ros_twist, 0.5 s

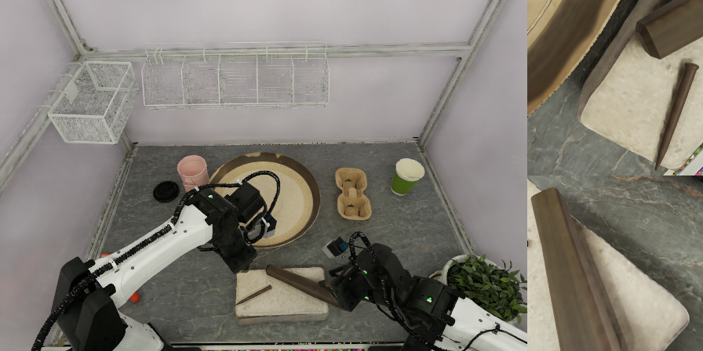R 159 -108 138, 43 59 -69, 68 -71 -18, 39. L 193 101 162, -1 -16 -99, -79 -60 11, 37. Camera -115 37 877, 63 1 -78, -1 -100 -2

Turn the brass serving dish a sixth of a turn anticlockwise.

right_twist: {linear: {x: 0.071, y: 0.007, z: 0.007}, angular: {x: 0.31, y: 0.13, z: -0.64}}
right_gripper: {position: 0.038}
left_twist: {linear: {x: 0.098, y: 0.090, z: 0.018}, angular: {x: -0.30, y: 0.03, z: 0.26}}
left_gripper: {position: 0.038}
